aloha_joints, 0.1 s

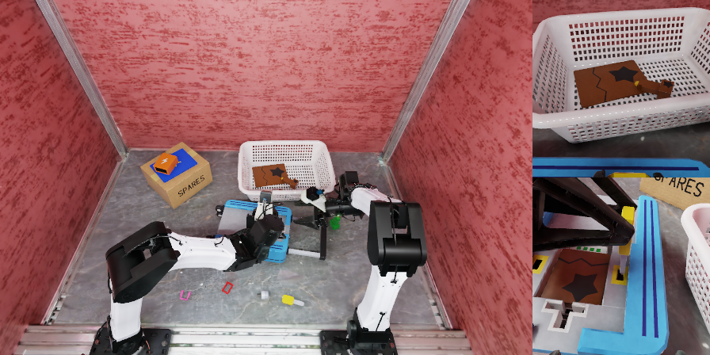R joints -1 109 68 -39 -67 -85, 357 -157 120, 9 92 -39, 99 -5 9, 58. L joints -59 112 63 23 -48 -21, 357 -57 146, 94 -14 -30, -15 -99 1, 23. Camera -135 -45 882, 64 -1 -77, 1 -100 1
[-1.029, 1.951, 1.103, 0.393, -0.835, -0.366, 0.25, -0.018, 1.911, 1.190, -0.681, -1.177, -1.485, 0.63]

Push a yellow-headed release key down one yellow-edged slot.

[-1.029, 1.978, 1.101, 0.386, -0.834, -0.367, 0.13, -0.018, 1.911, 1.190, -0.681, -1.177, -1.485, 0.63]
